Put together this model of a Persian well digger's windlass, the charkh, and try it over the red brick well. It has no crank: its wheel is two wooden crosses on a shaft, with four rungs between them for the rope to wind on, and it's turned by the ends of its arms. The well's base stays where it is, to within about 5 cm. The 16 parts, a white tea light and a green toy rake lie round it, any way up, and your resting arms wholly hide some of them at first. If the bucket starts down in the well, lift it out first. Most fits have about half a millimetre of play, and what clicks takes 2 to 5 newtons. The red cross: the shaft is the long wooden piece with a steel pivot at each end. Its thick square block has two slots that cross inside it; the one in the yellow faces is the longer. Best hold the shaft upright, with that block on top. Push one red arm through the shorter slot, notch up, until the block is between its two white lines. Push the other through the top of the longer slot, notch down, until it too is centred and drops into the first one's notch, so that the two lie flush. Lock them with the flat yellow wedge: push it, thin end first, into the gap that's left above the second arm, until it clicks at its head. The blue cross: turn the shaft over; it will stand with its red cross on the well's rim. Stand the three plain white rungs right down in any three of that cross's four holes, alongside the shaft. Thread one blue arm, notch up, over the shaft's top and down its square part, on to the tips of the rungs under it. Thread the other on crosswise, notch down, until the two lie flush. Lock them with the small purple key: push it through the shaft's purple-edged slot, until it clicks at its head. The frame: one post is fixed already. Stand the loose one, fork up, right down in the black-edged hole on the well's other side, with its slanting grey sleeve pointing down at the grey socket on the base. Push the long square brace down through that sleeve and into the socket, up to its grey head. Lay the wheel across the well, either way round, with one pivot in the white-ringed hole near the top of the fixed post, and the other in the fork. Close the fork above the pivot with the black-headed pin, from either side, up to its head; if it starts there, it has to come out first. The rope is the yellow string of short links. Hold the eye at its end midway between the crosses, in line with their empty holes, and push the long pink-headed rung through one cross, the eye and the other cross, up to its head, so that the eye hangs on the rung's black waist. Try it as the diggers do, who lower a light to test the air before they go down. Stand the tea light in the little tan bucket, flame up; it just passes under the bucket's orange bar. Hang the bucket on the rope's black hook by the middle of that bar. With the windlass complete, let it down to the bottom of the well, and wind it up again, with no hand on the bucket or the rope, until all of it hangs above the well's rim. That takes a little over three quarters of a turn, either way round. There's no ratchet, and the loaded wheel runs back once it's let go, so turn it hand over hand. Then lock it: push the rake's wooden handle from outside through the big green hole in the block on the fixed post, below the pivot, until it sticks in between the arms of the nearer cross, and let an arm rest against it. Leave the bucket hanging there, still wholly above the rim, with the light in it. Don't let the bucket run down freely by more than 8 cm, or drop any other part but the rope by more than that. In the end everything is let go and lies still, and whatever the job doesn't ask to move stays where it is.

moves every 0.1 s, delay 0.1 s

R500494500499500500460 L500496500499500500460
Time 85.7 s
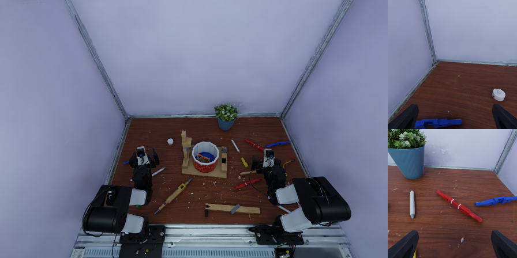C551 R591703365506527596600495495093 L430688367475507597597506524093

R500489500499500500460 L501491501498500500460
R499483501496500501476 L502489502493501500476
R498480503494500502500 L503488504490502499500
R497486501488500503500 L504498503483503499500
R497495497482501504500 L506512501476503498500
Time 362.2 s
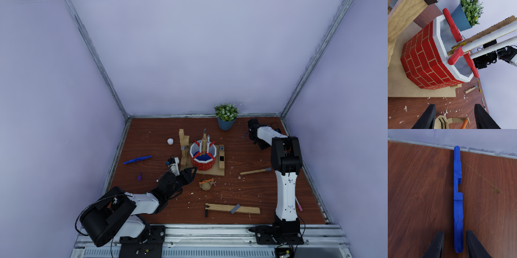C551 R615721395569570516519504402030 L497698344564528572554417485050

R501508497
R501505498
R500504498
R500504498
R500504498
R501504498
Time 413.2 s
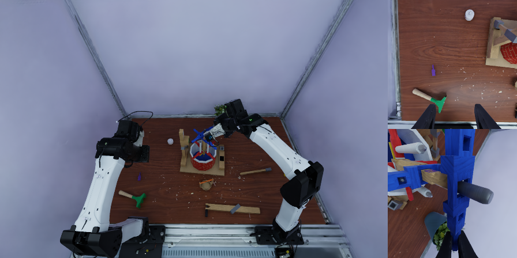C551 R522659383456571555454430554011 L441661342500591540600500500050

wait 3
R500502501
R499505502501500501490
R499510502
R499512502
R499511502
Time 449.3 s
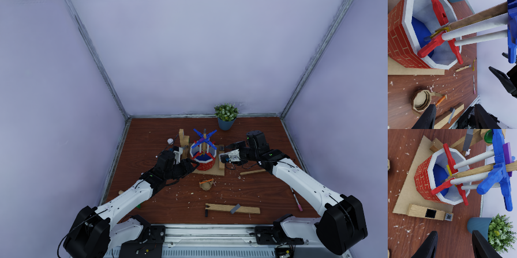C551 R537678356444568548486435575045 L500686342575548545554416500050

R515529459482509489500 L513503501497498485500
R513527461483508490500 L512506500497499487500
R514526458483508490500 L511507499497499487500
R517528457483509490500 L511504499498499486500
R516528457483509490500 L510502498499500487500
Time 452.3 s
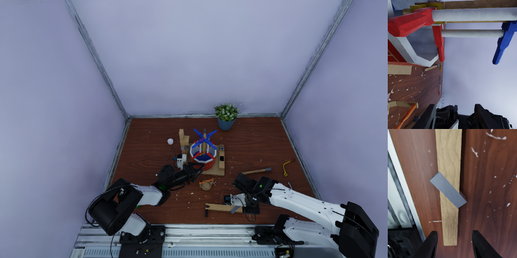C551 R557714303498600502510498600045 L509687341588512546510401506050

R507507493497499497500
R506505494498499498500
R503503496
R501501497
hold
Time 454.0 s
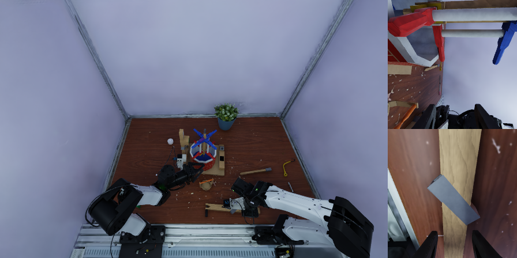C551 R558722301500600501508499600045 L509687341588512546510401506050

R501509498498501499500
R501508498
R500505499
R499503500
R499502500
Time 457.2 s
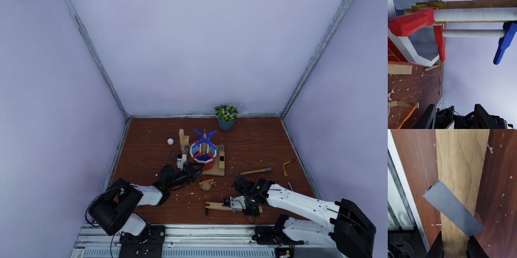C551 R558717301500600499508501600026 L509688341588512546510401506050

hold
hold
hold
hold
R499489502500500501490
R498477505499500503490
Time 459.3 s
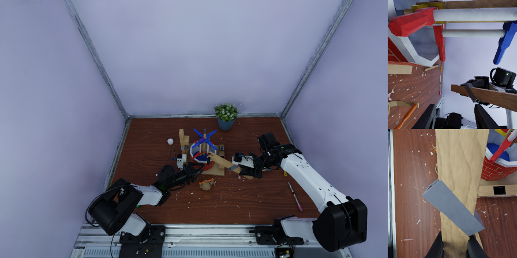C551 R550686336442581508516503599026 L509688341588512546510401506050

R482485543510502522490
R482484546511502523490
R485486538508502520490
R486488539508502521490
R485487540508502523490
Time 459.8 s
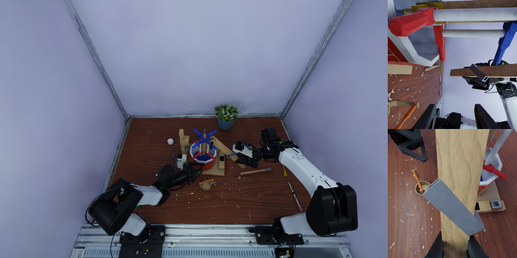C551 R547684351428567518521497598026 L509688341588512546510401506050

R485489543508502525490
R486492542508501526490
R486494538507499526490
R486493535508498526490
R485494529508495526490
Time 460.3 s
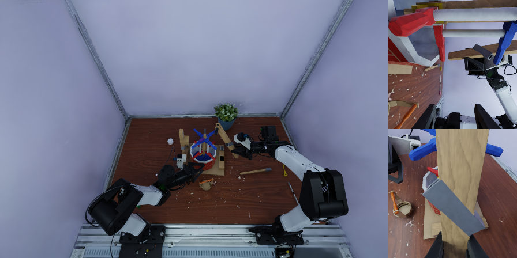C551 R544684366415546526527496596026 L509688341588512546510401506050

R485495524507493526490
R485496515507491525490
R485497508506490523490
R485499498506488521490
R485500492506487518490
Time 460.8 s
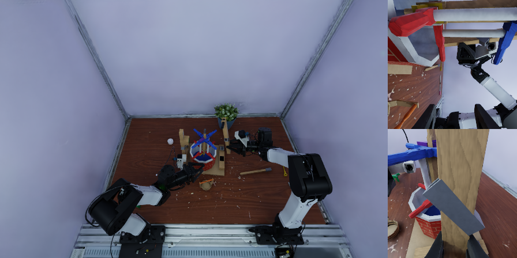C551 R540688375405520524524501597026 L509688341588512546510401506050

R487502486506487514490
R489501483505489511490
R489500482505490508490
R491500484505492506490
R493502487504494504490
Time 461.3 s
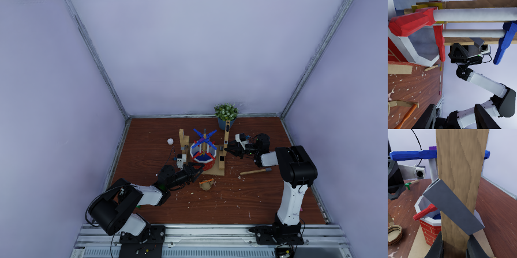C551 R537691373401505514514502599026 L509688341588512546510401506050

R495505489502496503490
R495509489501497502490
R495511490
R495512490
R495510492
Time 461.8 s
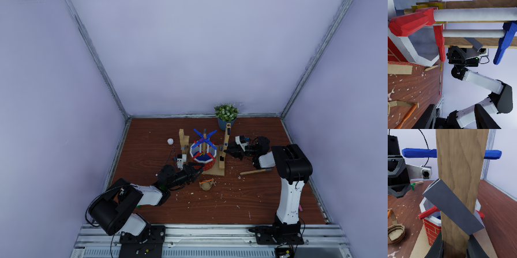C551 R536692371401502510510499599026 L509688341588512546510401506050

R496508493
R496507494
R496506494
R497507494
R497507494
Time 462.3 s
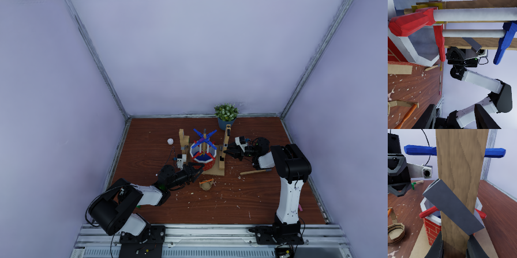C551 R536693370400502510510498600026 L509688341588512546510401506050

R497505496
R498502498
hold
hold
hold
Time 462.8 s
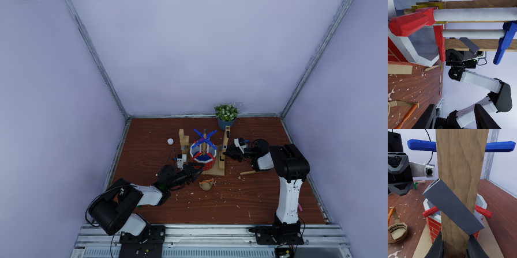C551 R535694369400501509509499600026 L509688341588512546510401506050

hold
hold
R500503501500500501490
R499505502
R499506502
R500503502
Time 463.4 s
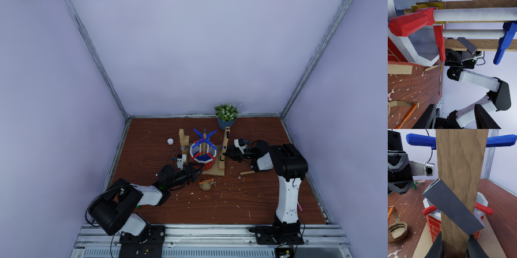C551 R535696369400501509509501600026 L509688341588512546510401506050

R500501502503500501490
R500502502
R500501502
R500498503
R500498503
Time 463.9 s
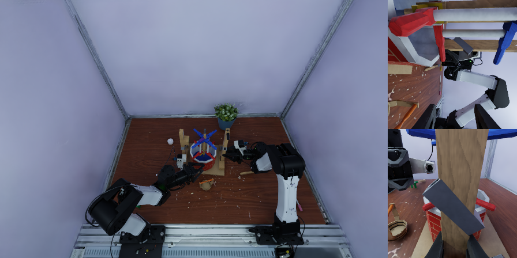C551 R535698368400500508508500600026 L509688341588512546510401506050

R500498503
R500498503
R500498503
R500498503
R500499503
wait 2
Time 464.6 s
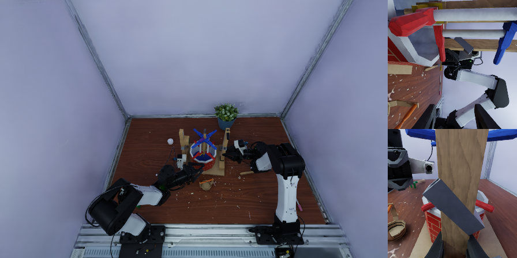C551 R535697369400500508508499600026 L509688341588512546510401506050

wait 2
R500501500
R500502500500501500490
R500503500
R500503500
R500504500
R500505501
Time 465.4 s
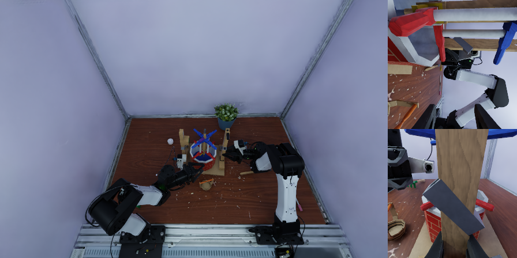C551 R535698369400500508508499600026 L509688341588512546510401506050

R500503501
hold
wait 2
R500502501
R500504501
R500506501500502500490
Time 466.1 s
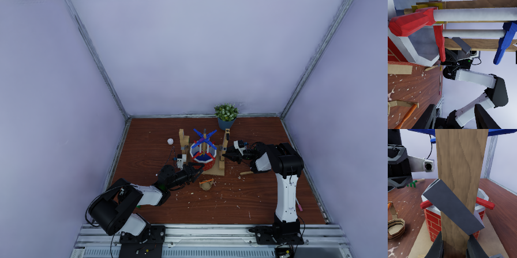C551 R535699369400500509509499600026 L509688341588512546510401506050

R500508501
R500508501
R500507501
R499507501498502500490
R499507501498502500490
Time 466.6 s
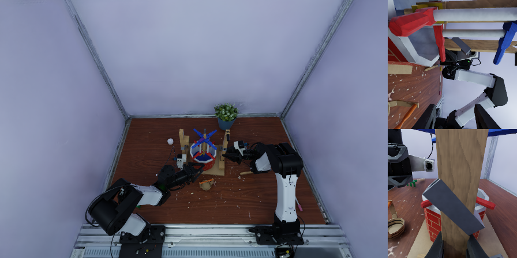C551 R535699369400500508508498600026 L509688341588512546510401506050

R500507501498502500490
R500507501498502500490
R499507502498502500490
R500507502498502500490
R500507501498502500490
R500507502498502500490
R500507502498502500490
R500507502498502500490
R500507502498502500490
R500505501
R500502501500501500490
R499504501499501500490
R499506501498502500490
R499506501
R500506501
R500506501
R500506501
R500506501
R499506501
R499506501
R499506501
R500506502
R500506501
R499506501
R499506501
R500506501
R500501501
R500496501
R500494501
R499492501497502500490
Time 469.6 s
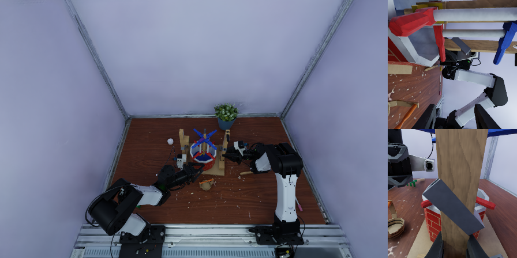C551 R535699369400500509509498600026 L509688341588512546510401506050

R499489501
R500484499
R500480498
R500476498503499500490
R500476497504498501490
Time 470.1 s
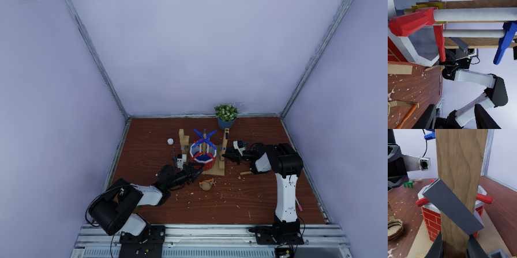C551 R535701370401501512512503599026 L509688341588512546510401506050

R500476497505498501490
R500476497505498501490
R500476497505498501490
R500476497505498501490
R500476497505498501490
R500477497505498501490
R500477497505498501490
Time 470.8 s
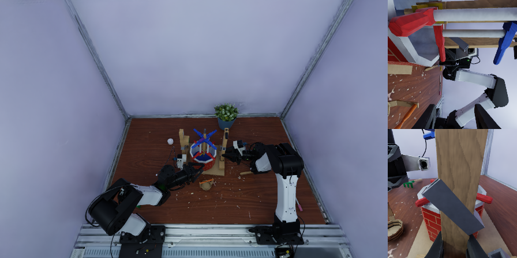C551 R535701370401501512512504599026 L509688341588512546510401506050

R500478498506498501490
R500479499507498501490
R500479500510498501490
R500479500510498501490
R500480499510498501490
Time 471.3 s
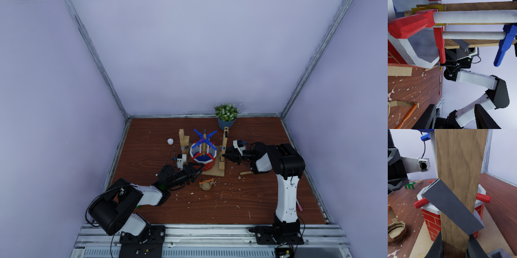C551 R535700369401502512512508599026 L509688341588512546510401506050

R500481499510498501490
R500484499510498501490
R499488499509498501490
R500490499509498501490
R500491499509498501490
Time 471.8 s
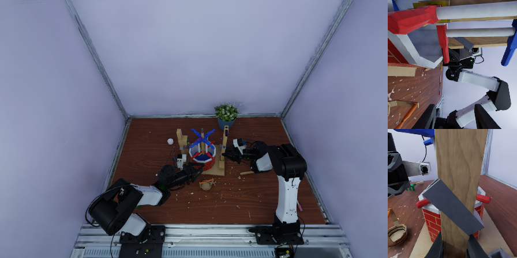C551 R534698369401502512512508599026 L509688341588512546510401506050

R500491499509498501490
R500491499509498501490
R500491499510498501490
R499492498510499501490
R499493498510499501490
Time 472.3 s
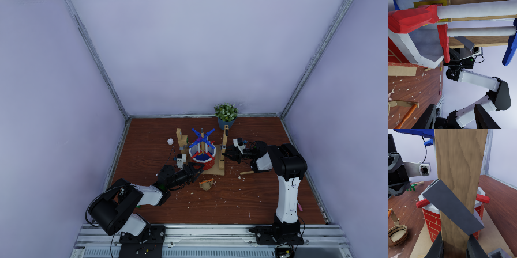C551 R535697370401502511511508599026 L509688341588512546510401506050

R499493498509499501490
R500493498509499501490
R500493498510500501490
R500493498510500501490
R500493498510500501490
R500493498510500501490
R500493498510500501490
R500493498510500501490
R499496499508499501490
R498499499506498500490
R498501500505497500490
R498501500505498500490
R497502501506497500490
R496504501508497500490
R496504501508497500490
R496505500507498500490
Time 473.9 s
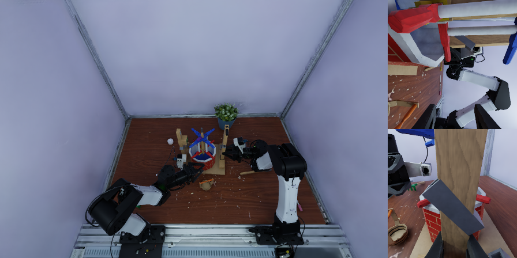C551 R535697370400502509510507599026 L509688341588512546510401506050

R496504499507498501490
R496504499507499501490
R496503499507499501490
R496499498509499501490
R495497498509498501490
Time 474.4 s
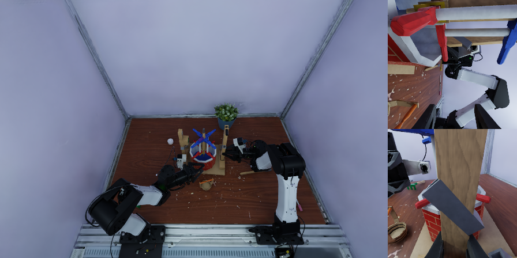C551 R535699371400502509509509599026 L509688341588512546510401506050

R495497498509498501490
R495496498509498501490
R495495497510499501490
R495493496510499501490
R495492496510499501490
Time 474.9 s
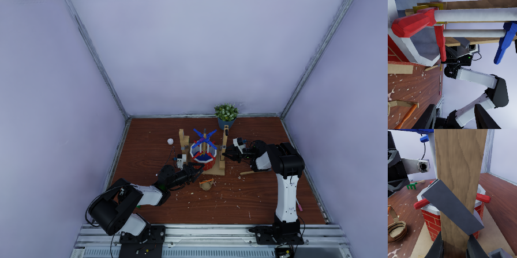C551 R535700371400502509509510599026 L509688341588512546510401506050

R496492497510499501490
R496492497510499501490
R496492497510499501490
R497491497510499501490
R498491498510499501490
R500491498510500501490
R501491499510500501490
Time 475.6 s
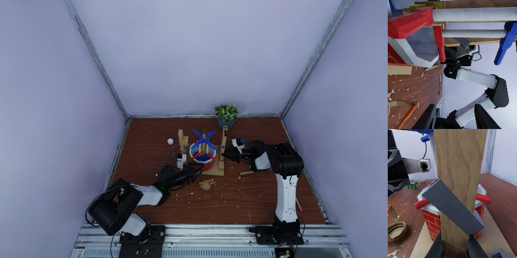C551 R534700371400502508508509599026 L509688341588512546510401506050

R501491499509500501490
R501491499509500501490
R500495499508500501490
R500498498506500501490
R500500498504499501490
R500502498504499500490
R500502497505499501490
R500502496507499501490
R500503495508499501490
R501504494509499501490
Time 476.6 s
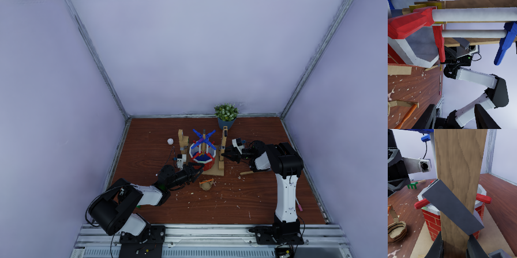C551 R534700370400502508508509599026 L509688341588512546510401506050

R500504495508499501490
R500504495508499501490
R501504495508500500490
R500504495507500500490
R500505495507500500490
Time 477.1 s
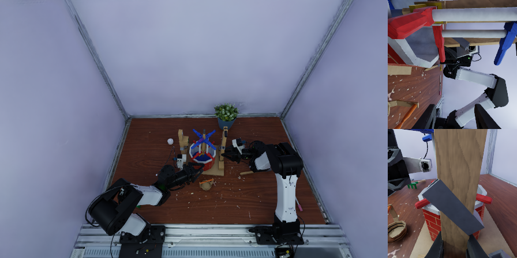C551 R534700370400502508508508599026 L509688341588512546510401506050

R501504495507500500490
R501504495507500500490
R501504496506500500490
R500504498
R500504499
R500504499
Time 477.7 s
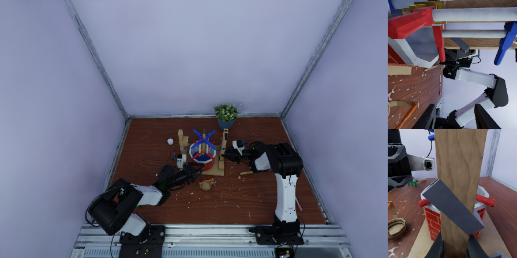C551 R534700369400501507507501600026 L509688341588512546510401506050

R500504500
R500504500
R500504501
R500504501
R500504501
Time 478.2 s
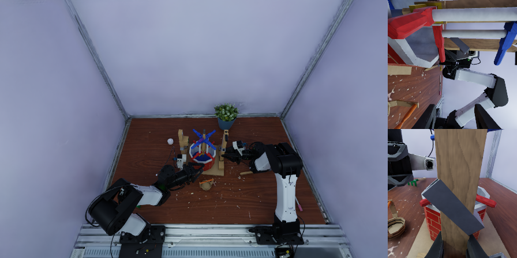C551 R534700369400501507507499600026 L509688341588512546510401506050

R500504501497501500490
R500504501497501500490
R500504501497501500490
R500504502497501500490
R500504502496501500490
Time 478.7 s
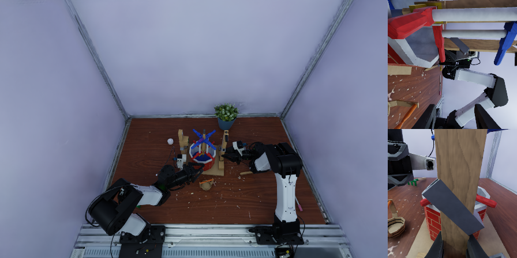C551 R534700369400501507507498600026 L509688341588512546510401506050

R500504502496501500490
R500504502496501500490
R500504502498501500509
R500505502500502501500
R500509502
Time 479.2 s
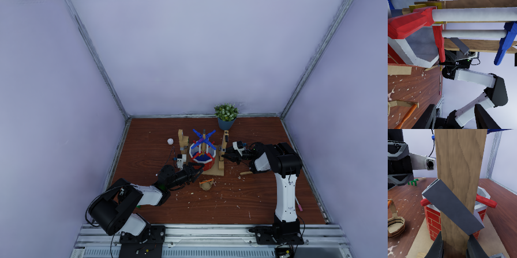C551 R534700368400500506506496600027 L509688341588512546510401506050

R502512503497503501500
R503512504495503501500
R504515504493503500500
R504517504492503500500
R504520504492503500500
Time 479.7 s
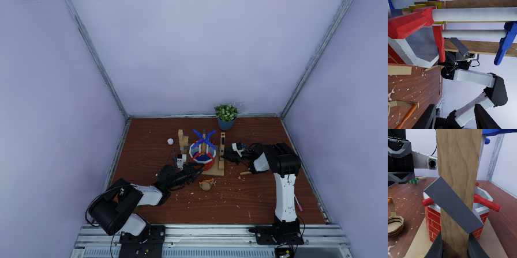C551 R533700368400500506506493600027 L509688341588512546510401506050

R504522504492503500500
R505521505492504500500
R505520505492504501500
R506519505492505501500
R506519505492505501500
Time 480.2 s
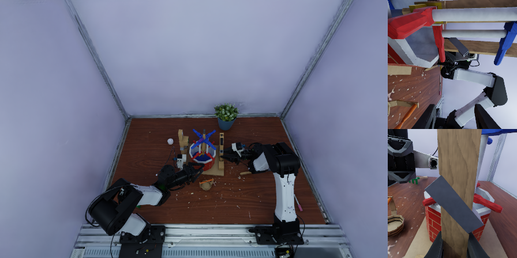C551 R532700368400500504504491600027 L509688341588512546510401506050

R506519505492505501500
R506519505492505501500
R506519505491505501500
R506519505491505501500
R506519505491505501500
R506519505491505501500
R506519505491505501500
R506519505491505501500
R506519505491505501500
R506519505491505501500
R506519505491505501500
R500500500500500500500
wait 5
R502503501492500501500
R503505502486501500500
R503505502486501500500
R503505502486501500500
R503505502487501500500
R503505502487501500500
R503505502487501500500
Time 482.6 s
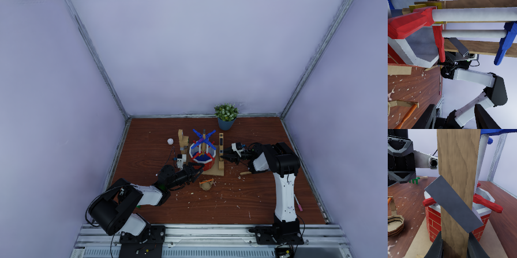C551 R532700368400500504504492600027 L509688341588512546510401506050

R503505502487501500500
R503505502488501500500
R503505501489501500500
R502505501490501500500
R502505500492500500500
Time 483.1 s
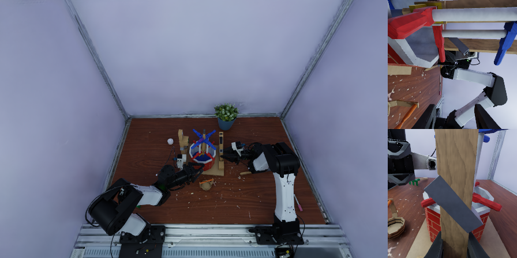C551 R532700368400500505505497600027 L509688341588512546510401506050

R502504499494500500500
R502504499496500499500
R502504498497499499500
R502504498497499499509
R502505500493500500500
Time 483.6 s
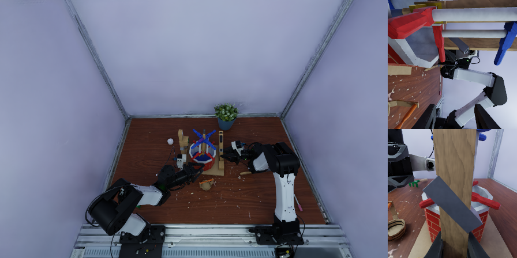C551 R532700369400500505505500600028 L509688341588512546510401506050

R503505501489501500500
R504506502482501500500
R506507502476502501500
R506509502471502501500
R506511500467502501500
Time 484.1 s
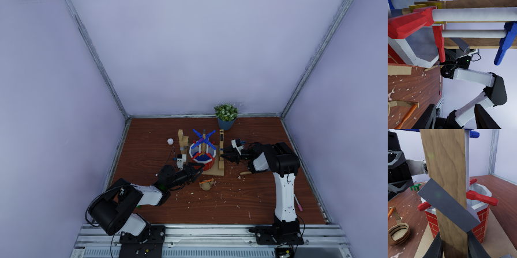C551 R532700369400499507506513599029 L509688341588512546510401506050

R505516496466501501500
R504519493467499500509
R503520492469498500500
R504523492472498500500
R504526492475498500509
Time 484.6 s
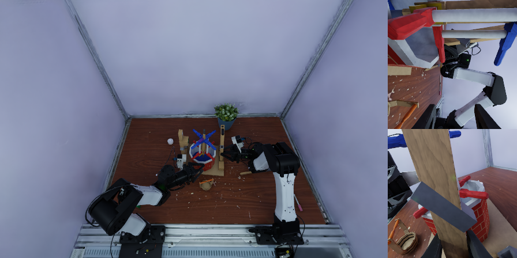C551 R533700371400499509508533594032 L509688341588512546510401506050

R504526492477498499500
R504523493480499499500
R504519494483500499500
R504519494484500499500
R504520494484500499500
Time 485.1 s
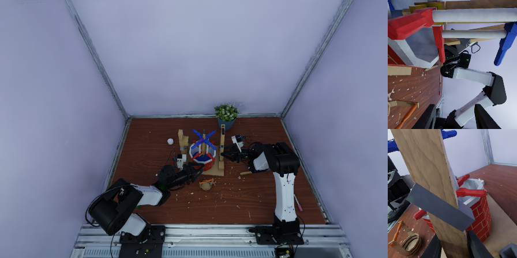C551 R533701371400499509508539592033 L509688341588512546510401506050

R504520494484500499500
R504520494484500499500
R504520494484500499500
R504520494484500499500
R504520494484500499500
R504520494484500499500
R504520494484500499500
R504520494484500499500
R504520494484500499500
R504520494484500499500
R504520494485500499500
R500500500500500500500
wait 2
R501502499
R500504498499500500509
R500506498500499501500
R501509499
R502512500500500499500
R502512500
R502512499
R502512499
R502512500
R502512499
R502512499
R502512499
R502512499
R502512500
R502512499
R502512499
R502512500
R502512499
R501508499
R500503498
R502507499499500499500
R504510501498501499500
R503512500495501499500
R503516498491501499500
R502519498488501499500
R501522499485501500500
R502526500483501500500
R503530502481501500500
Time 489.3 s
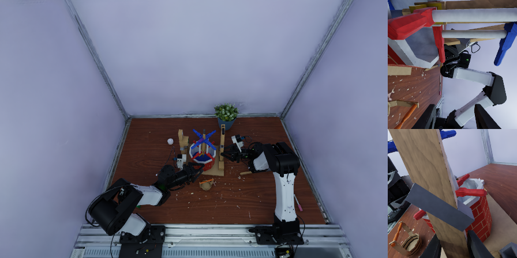C551 R533701371400499509507540591034 L509688341588512546510401506050

R504534501481501499500
R506538500481502499500
R506542498480503499500
R505545496480504499500
R505546495480505499500
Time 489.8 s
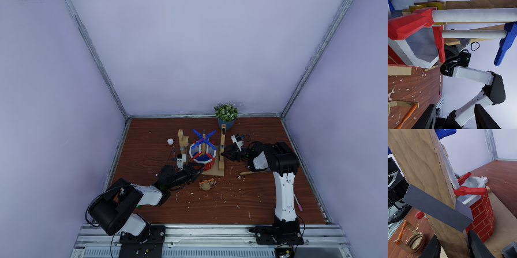C551 R533701371400499505504543590035 L509688341588512546510401506050

R504541498482505499500
R503537500483505499500
R503535500484505499500
R503533501485505499500
R503534501484505499500
R503536501484505499500
R503537501484505499500
R503536501484505499500
R503537501484505499500
R503536501484505499500
R503536501484505499500
R503537501484505499500
R503536501484505499500
R503536501484505499500
R503536501484505499500
R503536501484505499500
R504536501484505499500
R500500500500500500500
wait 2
R500502500
R500502500499500500514
R500502500
R500501501501501500496
R500499505503502500495
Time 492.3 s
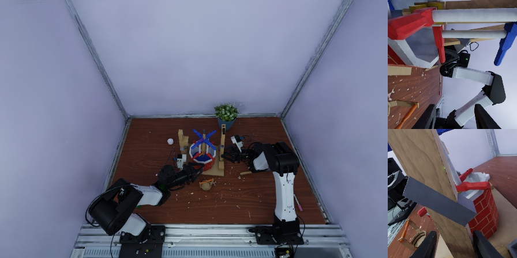C551 R533702370400500504504547588046 L509688341588512546510401506050

R500498504503501500495
R500497502503500500500
R500497503
R500497502
R500497502
